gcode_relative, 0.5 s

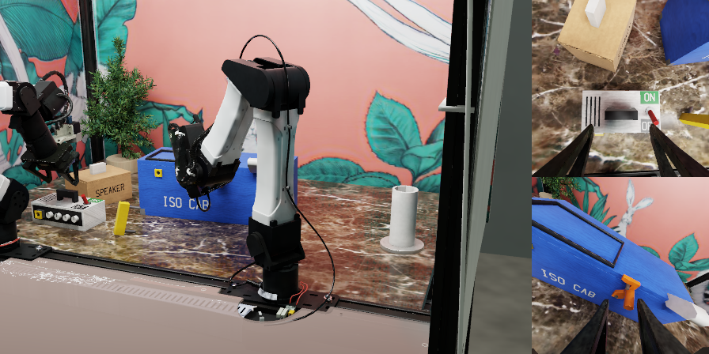R 285 -52 126, 95 15 -26, 26 -85 46, 36. L 189 293 108, 48 -3 -88, -4 -100 1, 74. Camera -973 -642 518, 90 34 -27, 35 -94 0

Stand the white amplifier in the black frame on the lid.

T1 G91 G1 X-12.9 Y-1.8 Z3.7 A0.0 B0.2 C0.1 S36.4
T2 G91 G1 X0.0 Y0.0 Z0.0 A0.0 B0.0 C0.0 S74.7
